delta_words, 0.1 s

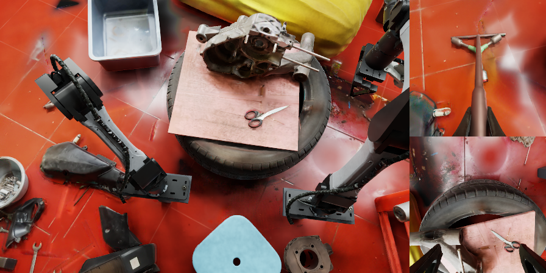R 436 663 428, -1 100 -1, -40 -1 -92, 92. L -485 924 488, -52 74 43, 64 1 77, 18. Camera 1066, 0 93 36, 100 0 0

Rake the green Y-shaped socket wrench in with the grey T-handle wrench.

R right 0 tipaway 0 open 1 L right 40 down 10 near 31 tipnear 4 ccw 1 tipright 5 close 6
